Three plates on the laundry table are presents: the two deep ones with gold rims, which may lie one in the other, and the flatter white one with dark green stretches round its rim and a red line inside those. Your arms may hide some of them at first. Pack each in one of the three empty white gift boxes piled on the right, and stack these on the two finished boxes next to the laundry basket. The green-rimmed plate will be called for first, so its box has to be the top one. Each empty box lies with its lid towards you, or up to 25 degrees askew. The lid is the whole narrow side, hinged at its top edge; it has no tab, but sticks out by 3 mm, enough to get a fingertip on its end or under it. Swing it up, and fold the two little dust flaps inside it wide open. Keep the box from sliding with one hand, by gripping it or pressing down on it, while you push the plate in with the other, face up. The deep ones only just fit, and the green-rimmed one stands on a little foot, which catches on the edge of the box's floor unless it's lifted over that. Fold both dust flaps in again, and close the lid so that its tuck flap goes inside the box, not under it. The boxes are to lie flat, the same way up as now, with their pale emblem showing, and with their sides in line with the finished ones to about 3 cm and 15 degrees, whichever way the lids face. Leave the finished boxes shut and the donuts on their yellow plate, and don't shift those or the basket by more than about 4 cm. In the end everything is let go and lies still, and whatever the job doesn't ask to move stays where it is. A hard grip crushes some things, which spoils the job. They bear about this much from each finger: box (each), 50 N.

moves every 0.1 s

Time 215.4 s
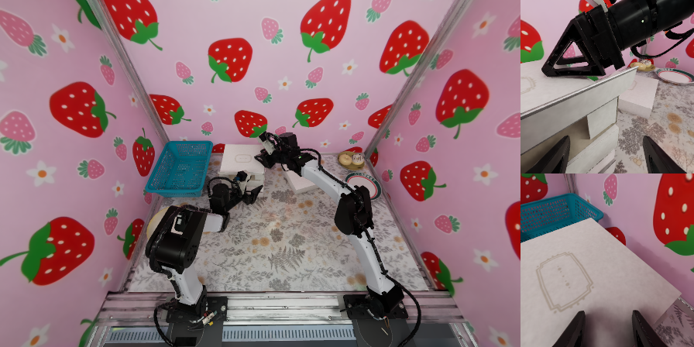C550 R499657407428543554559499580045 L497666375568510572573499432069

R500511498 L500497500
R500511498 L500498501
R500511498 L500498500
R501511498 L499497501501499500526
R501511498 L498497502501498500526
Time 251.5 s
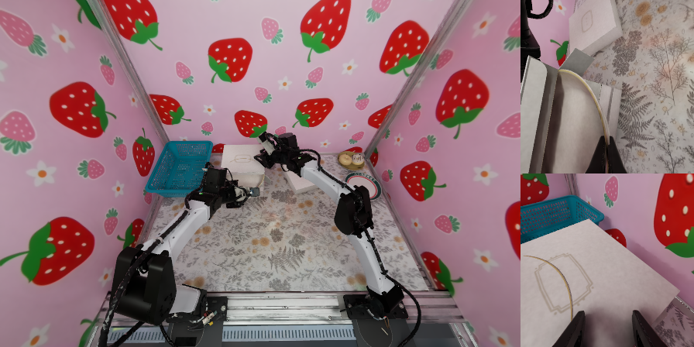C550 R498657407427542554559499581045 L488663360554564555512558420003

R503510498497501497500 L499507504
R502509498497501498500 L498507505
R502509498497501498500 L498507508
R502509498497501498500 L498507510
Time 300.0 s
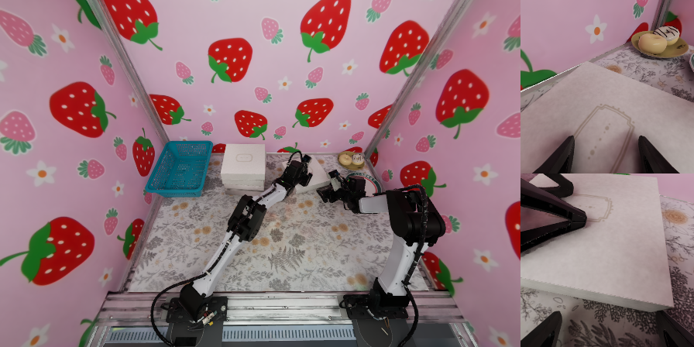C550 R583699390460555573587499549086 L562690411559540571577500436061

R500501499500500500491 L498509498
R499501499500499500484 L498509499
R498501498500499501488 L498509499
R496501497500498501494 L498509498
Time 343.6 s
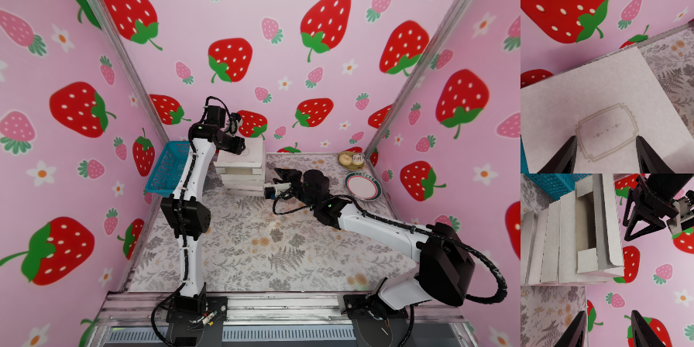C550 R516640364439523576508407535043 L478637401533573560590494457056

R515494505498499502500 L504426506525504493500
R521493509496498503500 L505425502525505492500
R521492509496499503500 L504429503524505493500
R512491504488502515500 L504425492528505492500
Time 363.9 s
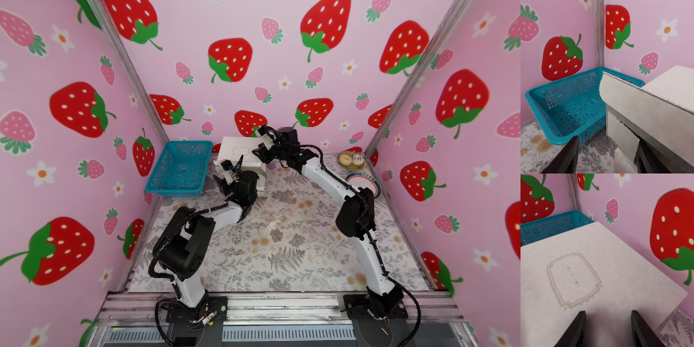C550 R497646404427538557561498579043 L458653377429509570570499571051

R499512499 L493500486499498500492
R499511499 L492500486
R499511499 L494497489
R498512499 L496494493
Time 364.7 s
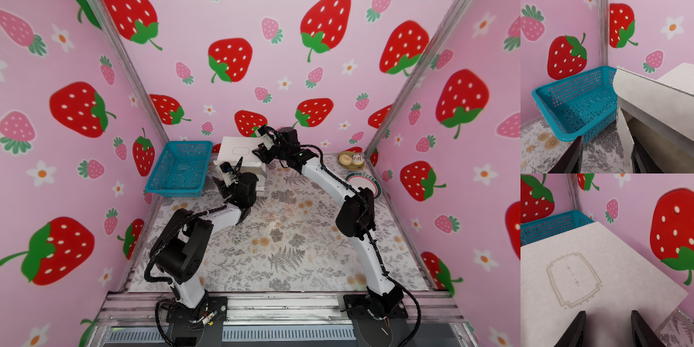C550 R497646404427538557561498579043 L457653374428510569569500572045

R499511499 L498498496
R498511499 L499501498
R498511499 L500502500
R498511499
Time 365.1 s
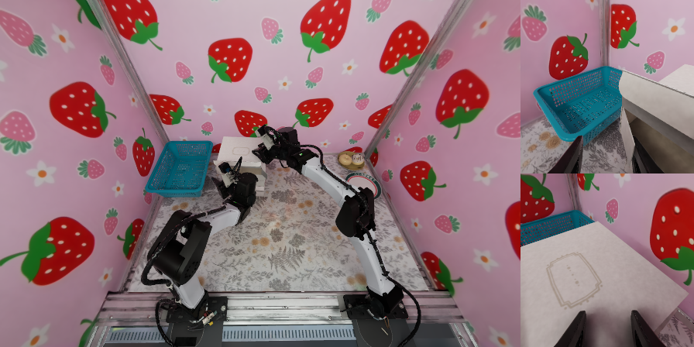C550 R497646404427538557561498579043 L456653374428510569569500572045

R499512499
R499511499
R499511500
R498512499 L499499500501500500492
R498511499 L498499499501500500492
R498511499 L495499497501500500487
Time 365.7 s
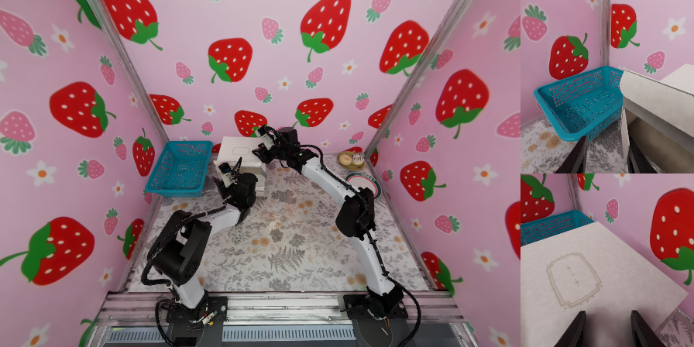C550 R497646404427538557561498579043 L456654373428510568569500573035

R499511500 L493498496502501499491
R498511499 L488496495502502499495
R498511499 L486494495503503499500
R498511499 L482494499502502499500
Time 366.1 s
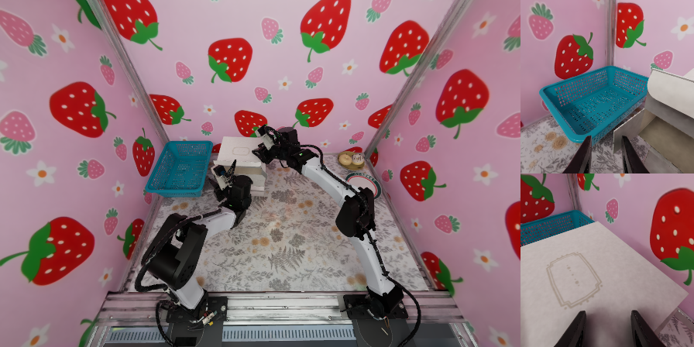C550 R497646404427538557561498579043 L451654371427510568568499573029

R499511500 L479495504
R499513499497499499500 L484497501499501501500
R499515498496499498500 L490501494497500503500
R499510497496499498500 L511501485497502502500
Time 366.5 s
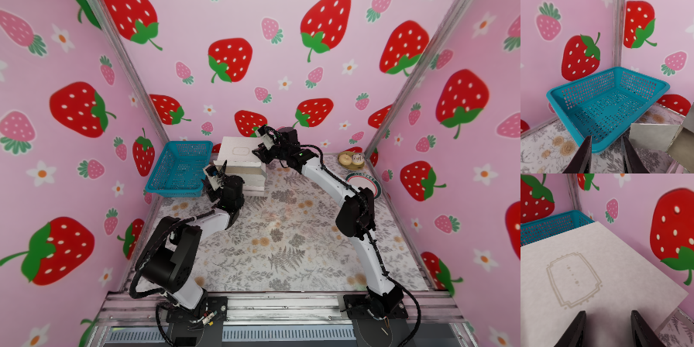C550 R497646404427539557561498579043 L445654369425510566566501575029

R500505497496499498500 L526500479498503501500
R500503498496499498500 L530499479499503501500
R499493499498499500500 L525486483496509499500
R498482500501499502500 L517474487493514498500
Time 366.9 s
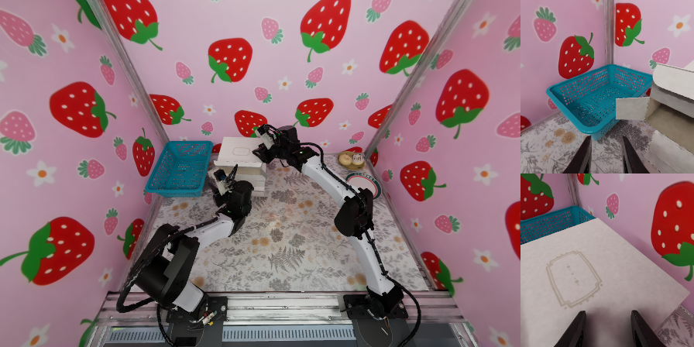C550 R497646404428543555561500579043 L453652364430512570571503570029

R497473501504499505500 L515462493490518497506
R496465502507499508500 L519458500488522497506
R496459502509499510500 L523461510485525498506
R496454502510499511500 L523468513482527499500
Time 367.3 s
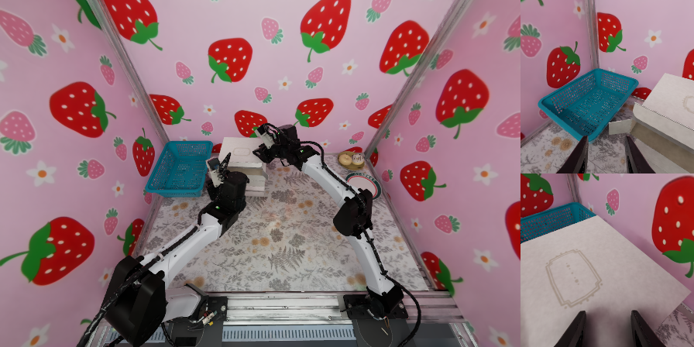C550 R497646403429545554561500579043 L456635363444519581583502556036

R495454502510499511500 L519484511484521501500
R505445495510498511500 L518485516484521501500
R515434488510498511500 L520483522484523501500
R526429481510498511500 L522479533484525500506
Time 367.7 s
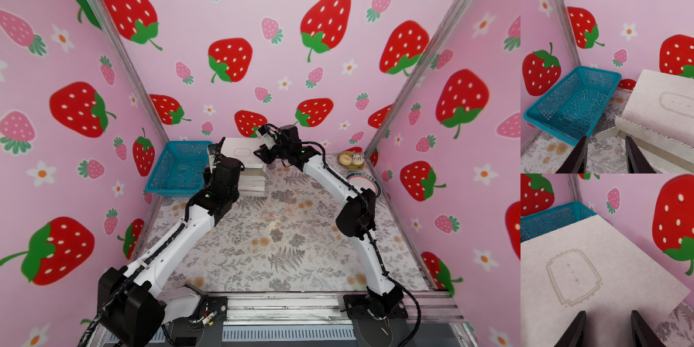C550 R500646401429546553561501580043 L459627367460530586591507540037

R522429485511498512500 L520489527488520500506
R512430493514498513500 L518505517490515501500
R513423494517498514500 L520509521489517501500
R509422495518498515500 L516502519492513501500
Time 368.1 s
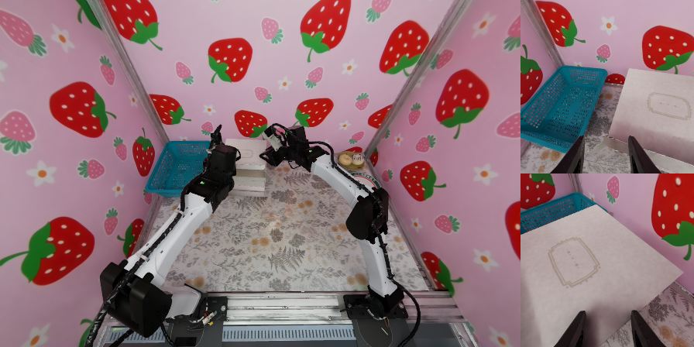C550 R506646397430550551561505579043 L462626373472540587596510527042

R508422496518498514500 L513496517496510500500
R502421501519498515500 L511496509499507500500
R499421502520498515500 L509495507500505500500
R499422502520498515500 L508493507501504500500
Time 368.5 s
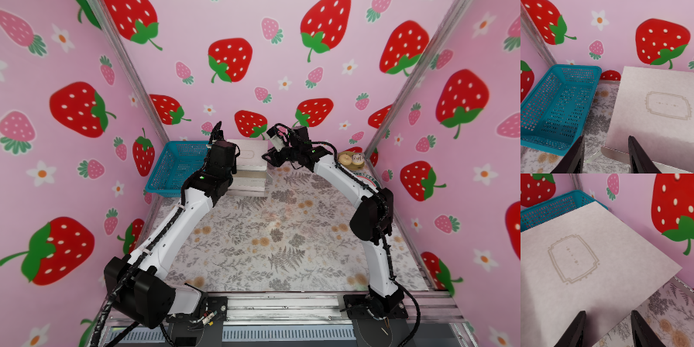C550 R507646396430551550560506579043 L464627374476543587597511522042

R499421502520499515500 L507492507502503500500
R498422503520499514500 L506493506502503500500
R497425503520499514500 L504497505
R496434504519499513500 L503497505
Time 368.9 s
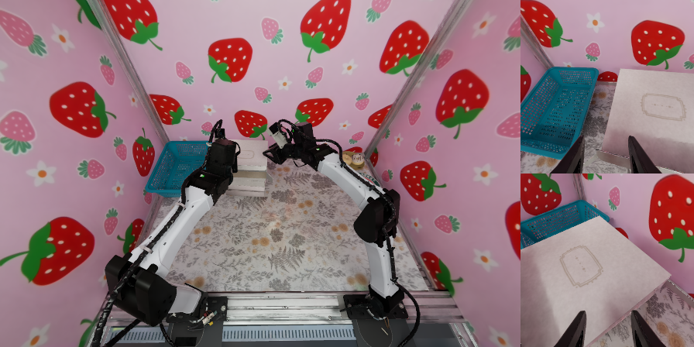C550 R508638395427546551559505580043 L465626375478543587597512519042

R509447501517500511500 L507496518498507498500
R522462497513500508500 L510495530495513497500
R521475499510501506500 L508497527494512498500
R524478499510501505500 L510506525491515499507
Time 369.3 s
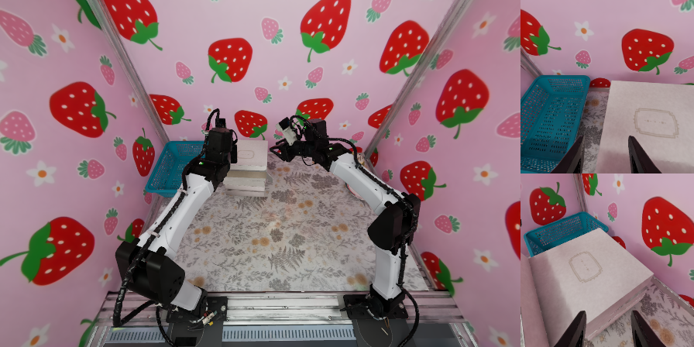C550 R516630391426541553560505580043 L466623385486545588599509510043

R525482497510501504500 L514512525488518499507
R519487497509500503500 L512510522489516499500
R524485499511503498500 L511514520489516499500
R527486499512504493500 L513517517488516499500
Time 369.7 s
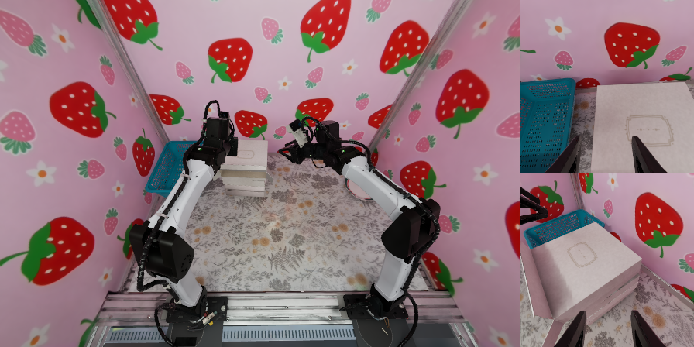C550 R525630387427542554561504579043 L469625394499553585600509495048

R532492497511505489500 L513515520489516499500
R538498498509508486500 L512520520488517499506
R541505499508509483500 L512526516487518499506
R541511500506510482500 L512528513486518499500
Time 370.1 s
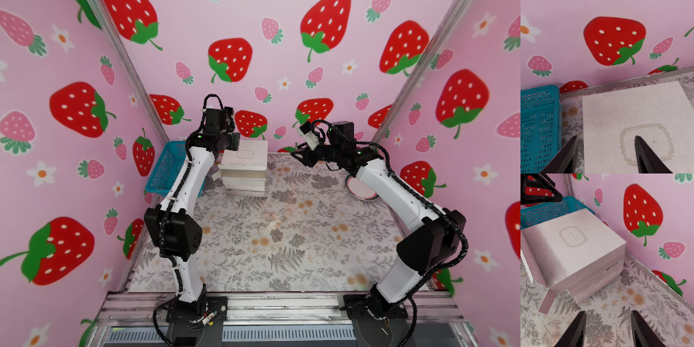C550 R537629382436549559565494576043 L472629403513560579598506480054

R541516501506510481500 L512531511486518499500
R542519503506510481500 L512533510487518498500
R540519504506510481500 L511534507487517498500
R540520506507510481500 L508525502490512499500
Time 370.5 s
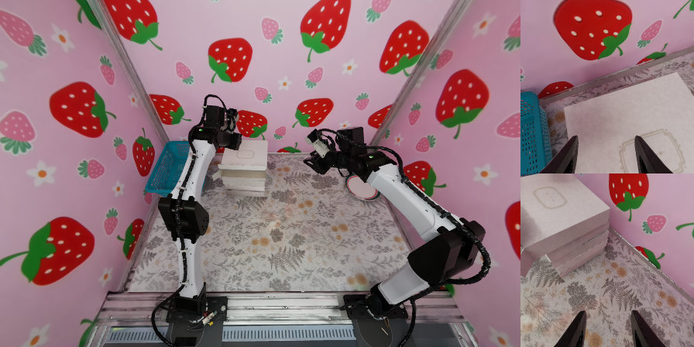C550 R549635378451560563569482571043 L474637409525567570593503464054

R539521506507509481500 L505515497493507499500
R538521507507509481500 L503507493496504500500
R539521508508509481495 L502501494
R539521509508509481495 L501500496
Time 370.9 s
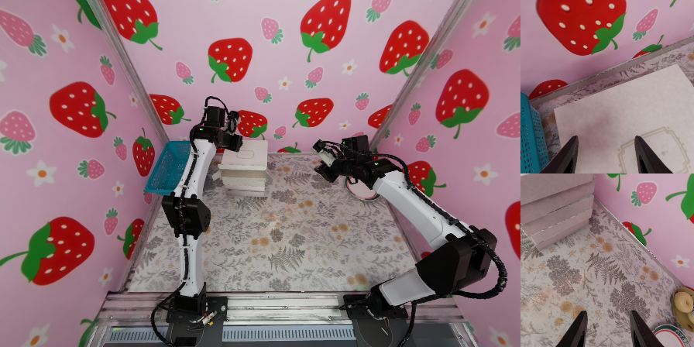C550 R561644375466568565569471566040 L475639409527569567592502460054

R538520509508509481500 L501500496
R537518512509509481500 L501500496
R537517512509509481500 L500500496
R536516513510509482500 L500499497
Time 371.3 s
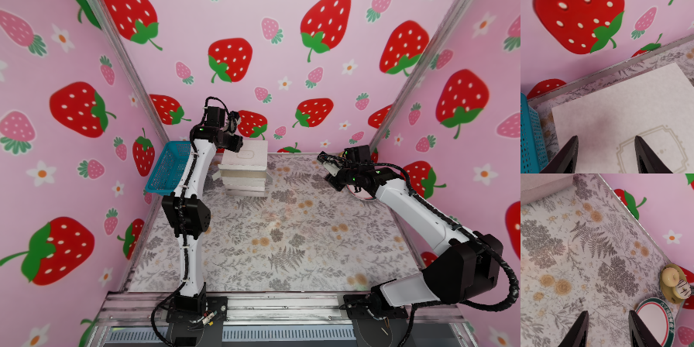C550 R572653371483574565566460563039 L475640408528570566592501460054

R538516513510509482500 L500499498
R538516514510509481500 L499499498
R537514514510509481500 L499499499
R538514514511509481500 L499498499
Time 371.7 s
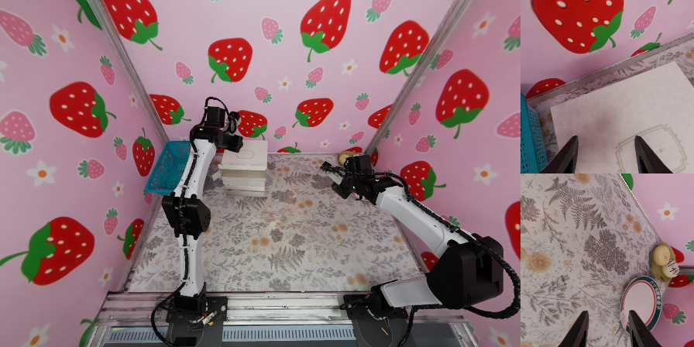C550 R583662369500576565562449559039 L475640408528570565591501460054

R539515514511509480500
R539514514511509481500
R539513515511510480500
R539513514511510480500
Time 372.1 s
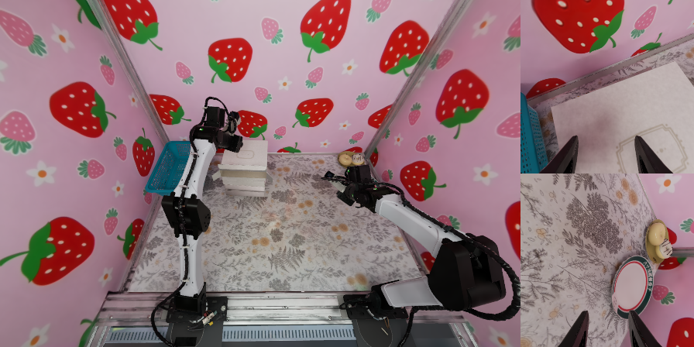C550 R594671367517574565556439555039 L475640408528570565592501460054

R538513514511510480500
R539516515510510480495
R539518516510510479495
R537520517510510479500
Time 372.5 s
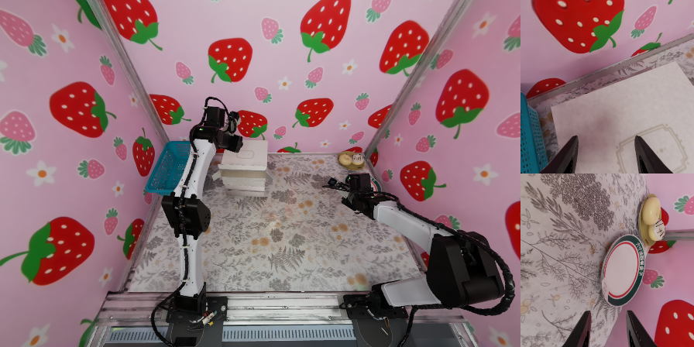C550 R604678366533568565549429550034 L475640408528570565592501460054

R527514516509508484500
R519511517509507486500
R514508519509507488500
R513513517507507488500
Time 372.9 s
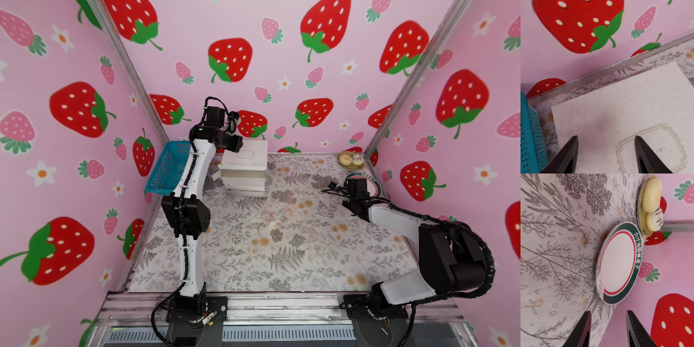C550 R609684368543563564542423547034 L475639408528570566592501460054

R511515514506506489500
R510512512506505490500
R508508511506505491500
R507507511506505492500
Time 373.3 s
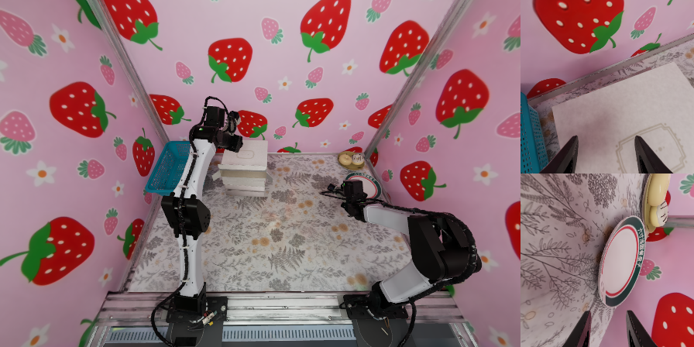C550 R611688369549560563539420546034 L475639408528570566592501460054

R507508510506505493500
R507509509505505493500
R506509508505504493500
R505507507505504493500
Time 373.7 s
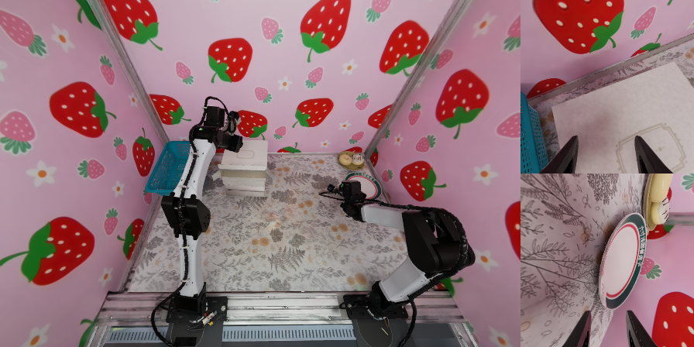C550 R612690370551559562537419545034 L475639408528570566592501460054

R504505506505503494500
R503503506505503495500
R503502506504503496500
R502503506504503496500
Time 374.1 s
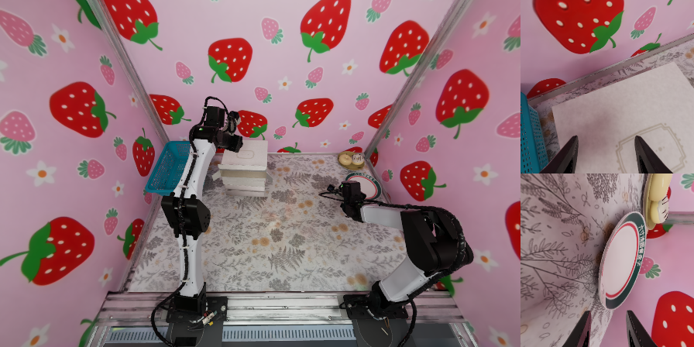C550 R613690370553558562536418545034 L475639408528570566592501460054

R502503506504503496500
R502501506504502497500
R501497506505502498500
R501494505505501499500
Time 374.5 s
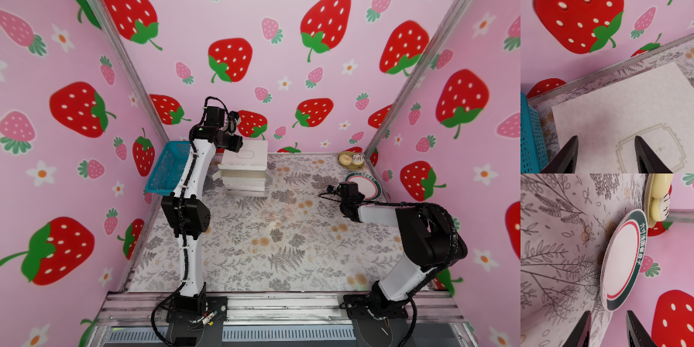C550 R613691371556555562535417543034 L475639408528570566592501460054

R500496504504500500500
hold
hold
hold
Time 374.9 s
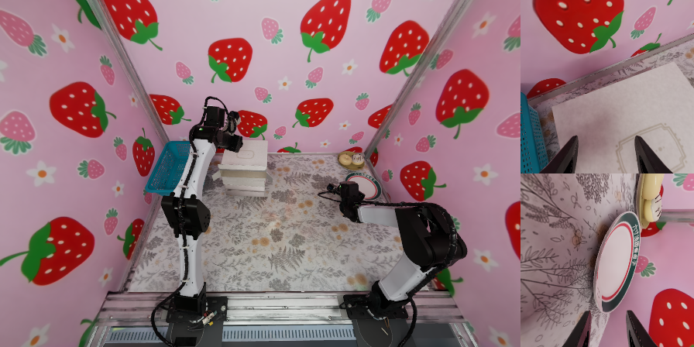C550 R613690372556553564534415540034 L475639408528570566592501460054

R500502499
R500502499
R500502499
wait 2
R506512508501499501500
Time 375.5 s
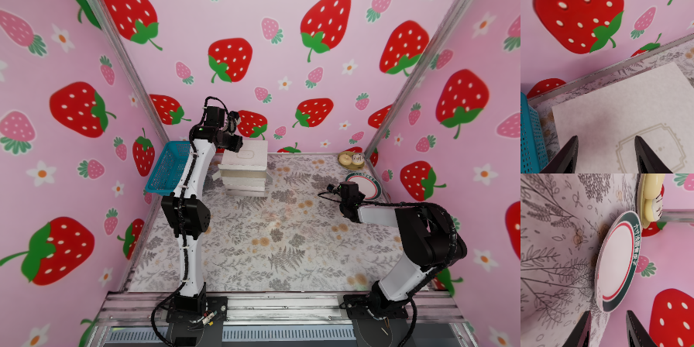C550 R613691372556553564534415540034 L475639408528570566592501460054

R513522516503499502500
R512520514503499502500
R512512513502499501494
R508502515503498501494
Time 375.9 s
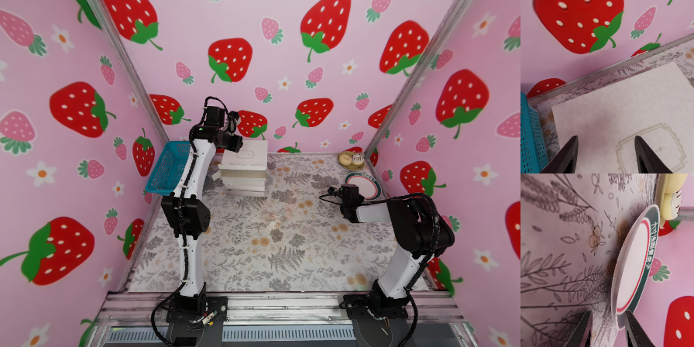C550 R617699374556554563535416542030 L475639408528570566592501460054

R510500518503499501491
R513500521502499500494
R510499517502500500487
R505500511501500500490
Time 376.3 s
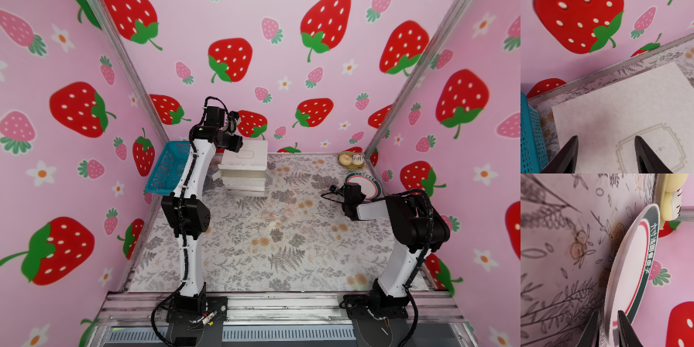C550 R621701377556554563534416541016 L475639408528570566592501460054

R500501505501499501489
R499500505502499501494
R498500504501499501490
R497502501500499501494
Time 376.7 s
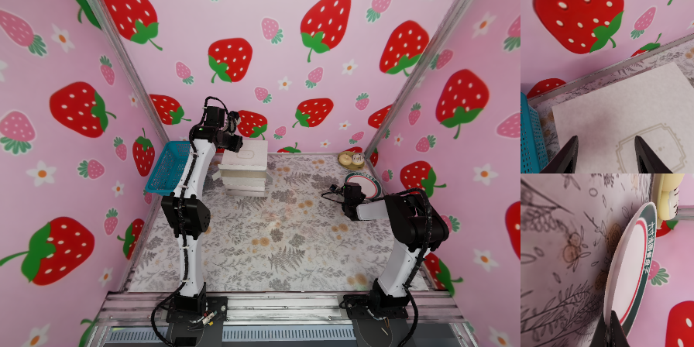C550 R621700378557552564534415539004 L475639408528570566592501460054

R496504500
R497504499
R498505498497499501500
R499506497496499501497
R499499497495499501497
R500492496495499501497
R501484497495499500497
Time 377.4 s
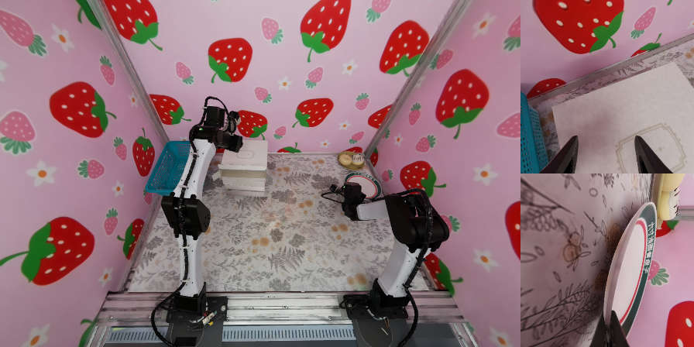C550 R621700378556553563534415540004 L475639408528570566592501460054

R501476499495499500497
R496468499497499500497
R492460499
R489451500504500501497
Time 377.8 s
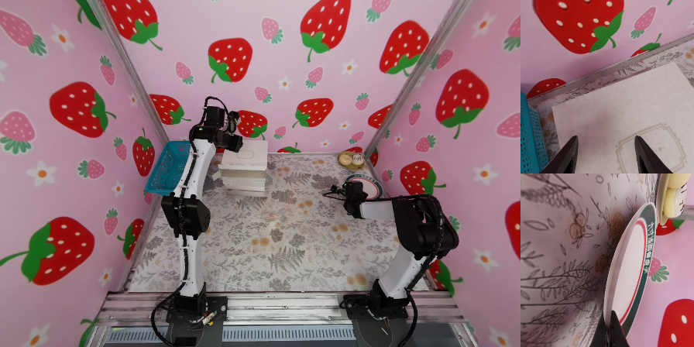C550 R620696374556558559533419548004 L475639408528570566592501460054

R486444503508500501497
R490451507509501501497
R496463507508503501497
R502473507507504500497
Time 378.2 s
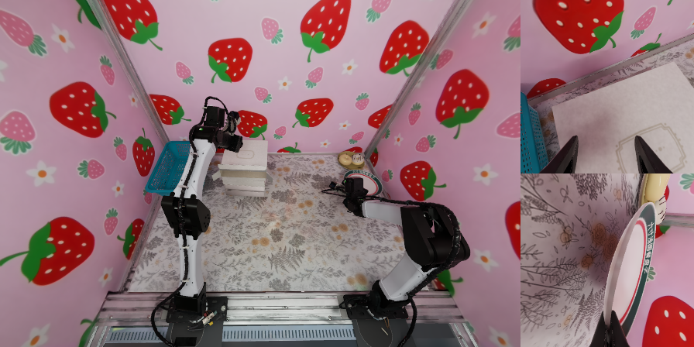C550 R616689374554558562533418547004 L475639408528570566592501460054

R503477506506504500497
R503475507507504500497
R503474508508503500497
R502475508508503500497
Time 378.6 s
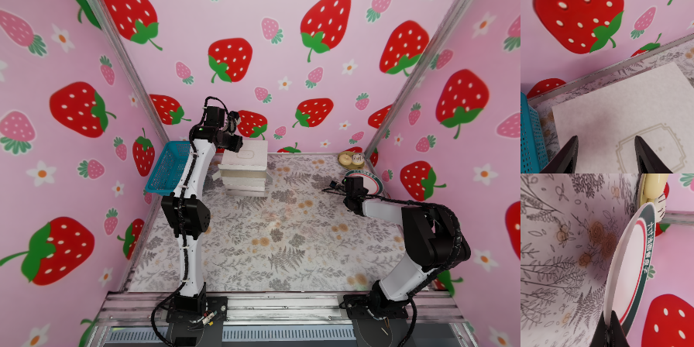C550 R617687375554557561534418546004 L475639408528570566592501460054

R502480506507502499497
R501488504504501499497
R500496501
hold
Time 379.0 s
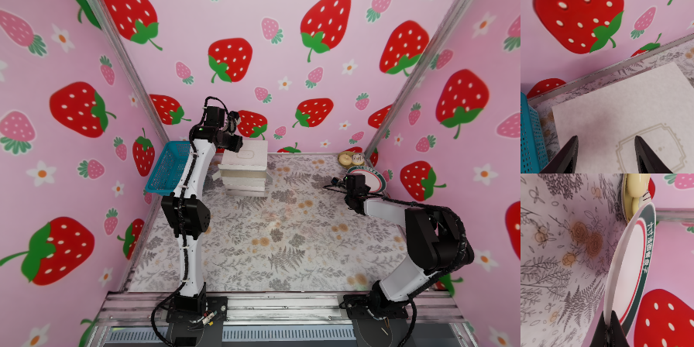C550 R617683376556554563534416542004 L475639408528570566592501460054

hold
hold
R492499488500497500497 L503501498500502499500
R484498475500494500497 L507500496500504499500
R478499463499491500497 L510499495501506499500
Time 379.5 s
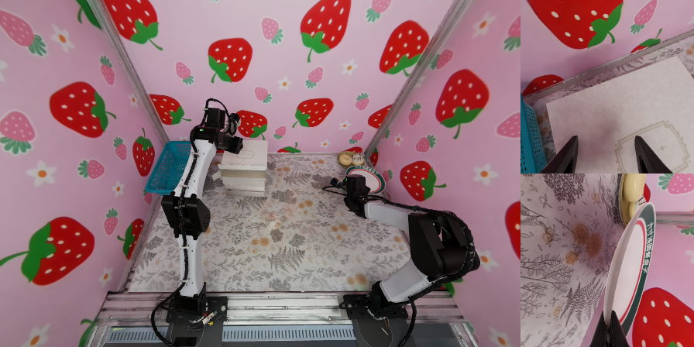C550 R614681372554553566533415541004 L475642407529572563591500459054

R484504469498493500497 L509491496503506499500
R487508469496494500497 L510490495504507499500
R486512466494493499497 L511488495505507499500
R482513456492492499497 L512488493504508499500
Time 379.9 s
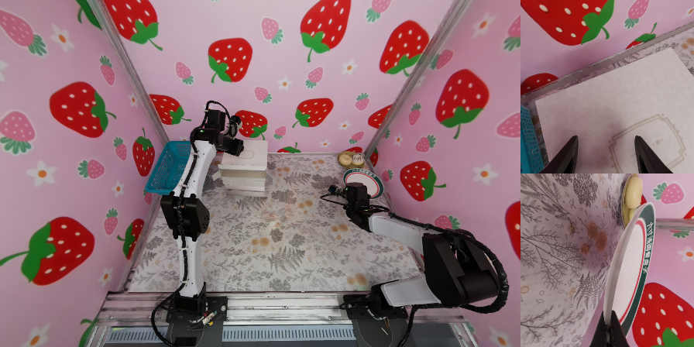C550 R608678363549552570530414542004 L476643405531573561589499455054

R486513464492493498497 L511487496505507499500
R488514463492494498497 L511487497505507499500
R488517459491494497497 L512488497505507499500
R485519451489493496497 L513488497506508499500
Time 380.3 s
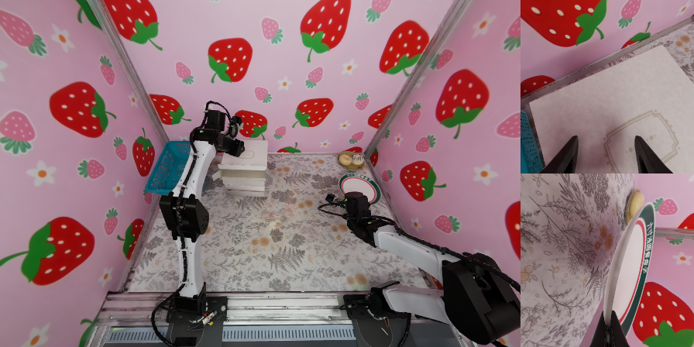C550 R602677353542552574526414545004 L477643404534572560588499452054

R490517462490495496497 L511488497506507499500
R490516464491496496497 L509491499506505499500
R488517461491496495497 L508493502506504499500
R484516455491494494497 L507495503506503499500
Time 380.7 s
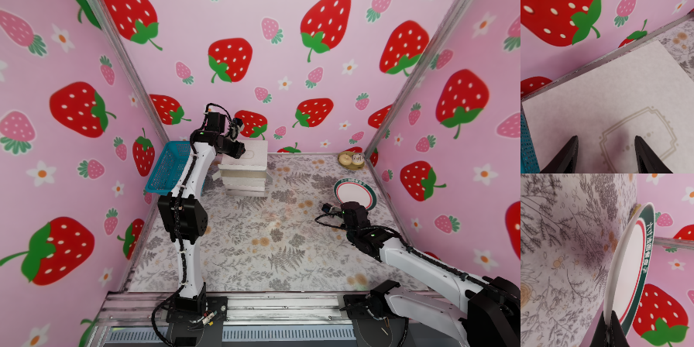C550 R595675344536552578521414547004 L478645404535572560586500450054

R480513458492493495497 L507497503506503499500
R480511462493494496497 L507498502505503499500
R479512464493494495497 L507498502505502499500
R478510466493494495497 L507502501504502499500
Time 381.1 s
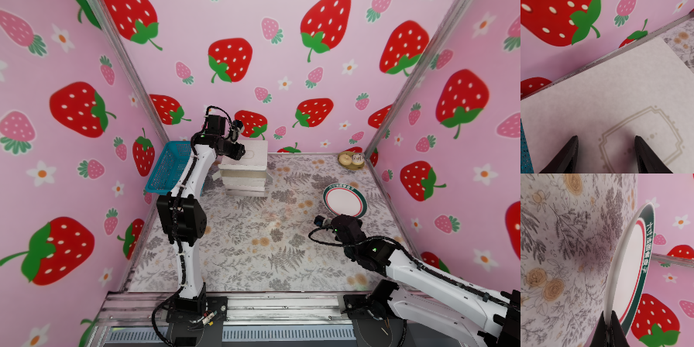C550 R583673334525552582515415550004 L478646404536571561586501449054

R477506470494495495497 L507506500503502499500
R476500474496495496497 L506511500
R489500483497499495497 L506511501500502500500
R489502483497499494497 L506511500
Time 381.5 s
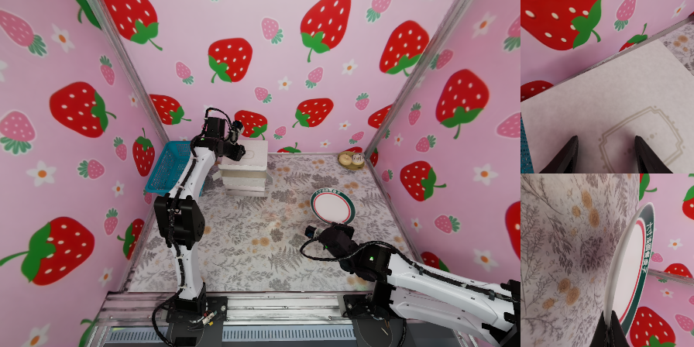C550 R572671327514553584512415552004 L478646403536568564586502449054

R486503482497498492497 L506512500497502500500
R476500479497494492497 L506512499497502500500
R473499479497494494497 L506512499497502500500
R475498481498495494497 L506512499497502500500
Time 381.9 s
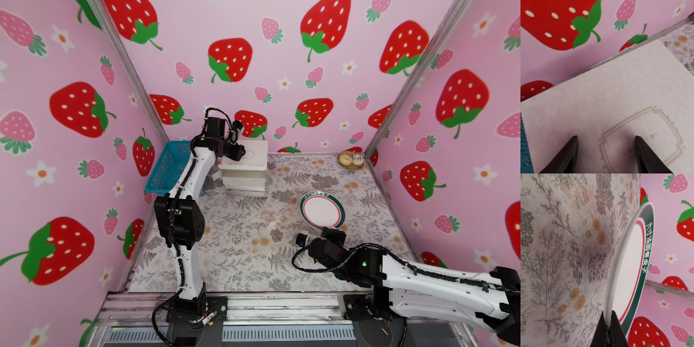C550 R560669321505554584508416554004 L478646403536568564586502449054

R475499482499495494497 L506512499497502500500
R486502488499497493497 L506512499497502500500
R485501488500497492497 L506512499497502500500
R482500488500496492497 L505512499497502500500
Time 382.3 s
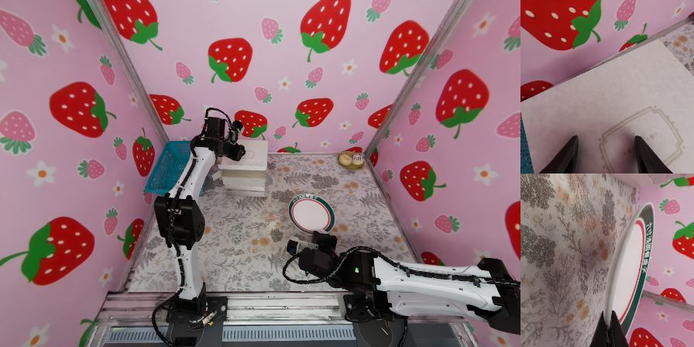C550 R549666316497554584506416554004 L478646403536568564586502449054

R473498485500494492497 L505511499497502500500
R482501489500496492497 L505511499497502500500
R482501490501496492497 L505511499497502500500
R480501489501495492497 L504511499497501500500
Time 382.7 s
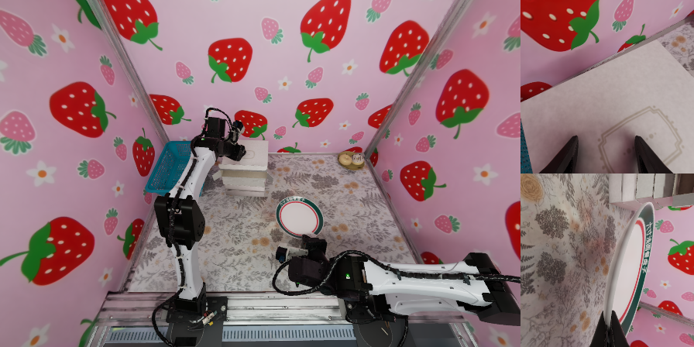C550 R539663312489554583503416555004 L479646404537568563586501448054

R473500487501493492497 L502510499497501501500
R480501490501494492497 L502510499497500501500
R479502493501494492497 L502510499497500501500
R474502493501493492497 L501510499497500501500
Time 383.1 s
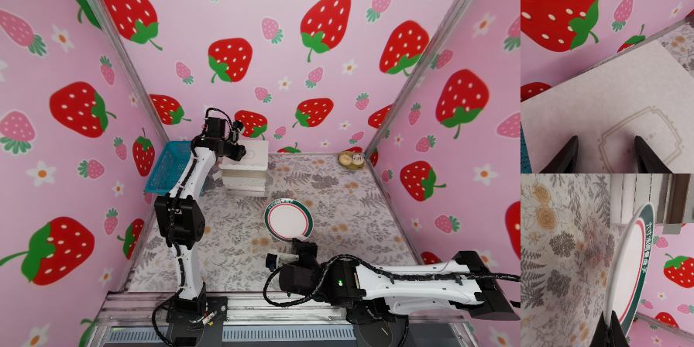C550 R529661308482554583500416554004 L479646404537568563585501448054

R465500491501491493497 L501510499497500501500
R472503492501492493497 L501509499
R471503496500491493497 L501510499497500501500
R467504499500490492497 L501509499497500501500
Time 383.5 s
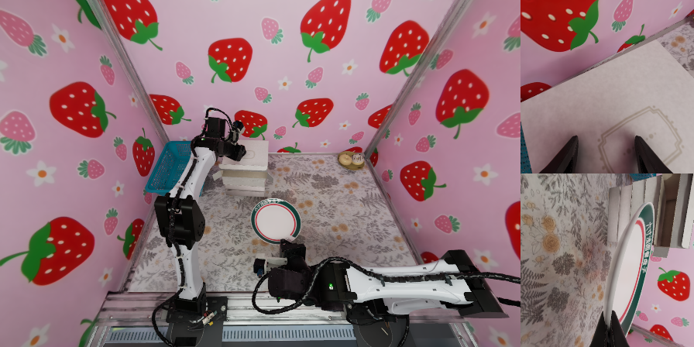C550 R519657306475552582497415553004 L479646404538568563585501448054

R459502500500489493497 L501510499497500501500
R467506500499490493497 L501509499
R468507506499490492497 L501510499497500501500
R466507512499489492497 L501509499497500501500
